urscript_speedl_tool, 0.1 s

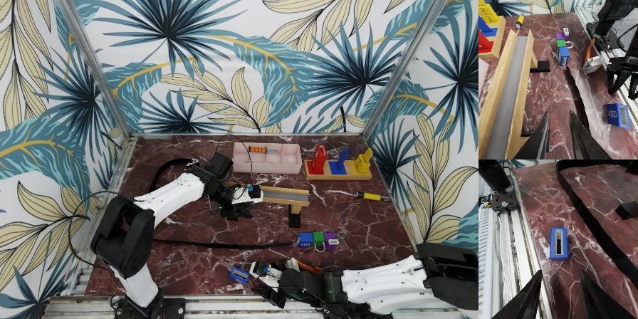R 68 815 190, -72 62 30, 37 -1 93, 52. L 41 729 377, 73 67 -12, -16 -1 -99, 29. Camera 865, 1 77 63, 100 -1 0

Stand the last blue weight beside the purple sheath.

speedl(in_tool([0.000, 0.000, 0.000, -0.01, 0.02, 0.03]), a=5) # right
rq_move(113) # right
speedl(in_tool([0.000, 0.000, 0.000, 0.00, 0.00, 0.00]), a=5) # left
rq_move(174) # left
